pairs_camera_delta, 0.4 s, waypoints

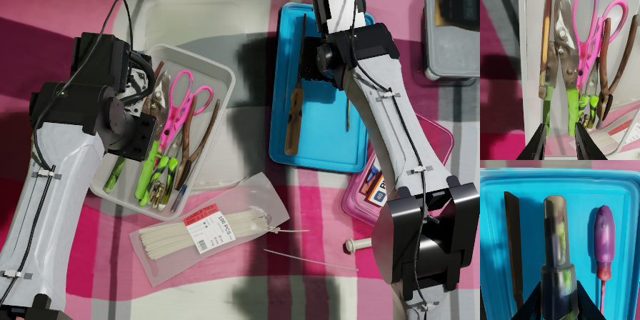R 151 -167 868, 3 -12 99, 99 11 -1, 32. L -170 -36 778, 3 8 100, 96 27 -4, 32. Camera 861, 0 -15 -99

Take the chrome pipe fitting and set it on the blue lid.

R: position x=+3 y=+5 z=+1 rotation rx=-1.0 ry=+0.6 rz=-0.2 grip=-16 | L: grip=-1
